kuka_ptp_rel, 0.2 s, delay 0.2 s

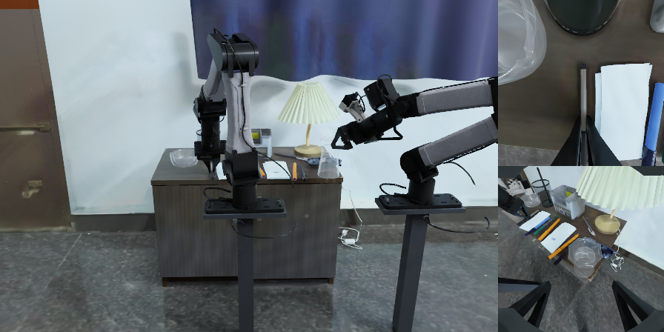R joints 36 35 19 -18 1 1, 204 -77 302, 66 47 -58, 57 -82 0, 92. L joints 20 94 45 -23 5 14, 301 327 187, 31 3 -95, 8 -100 0, 7. Camera -1026 257 691, 94 -4 -35, -4 -100 -1

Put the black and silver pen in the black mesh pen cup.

L: PTP_REL {A1 1.94, A2 -4.51, A3 2.45, A4 -6.11, A5 -0.82, A6 -2.14}
L: GRIP(0.0)
